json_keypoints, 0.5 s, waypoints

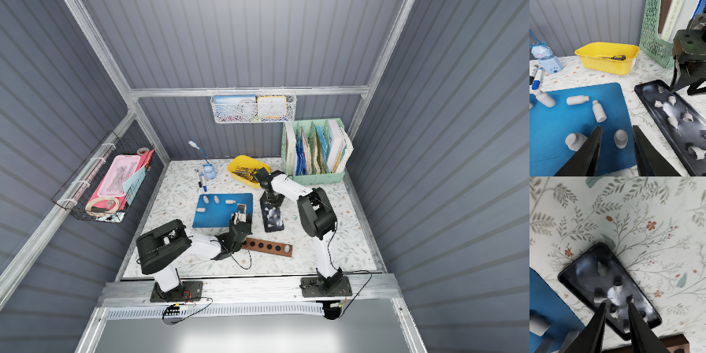R 366 -111 59, 13 -9 -99, -48 -88 1, 27. L 303 36 74, 92 -15 -36, -17 -99 -3, 41. Camera -130 -60 892, 63 -1 -77, -3 -100 -1
{"right": {"points": [350.3, -100.6, 177.9, 377.7, -90.4, 59.2, 355.2, -131.7, 59.8]}, "left": {"points": [192.6, 53.5, 117.8, 297.9, 6.1, 73.2, 308.2, 65.9, 75.1]}}

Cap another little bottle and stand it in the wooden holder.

{"right": {"points": [350.3, -100.7, 178.0, 377.9, -90.4, 59.3, 355.2, -132.1, 59.9]}, "left": {"points": [192.6, 51.6, 120.2, 298.2, 2.4, 78.3, 309.0, 62.5, 79.3]}}
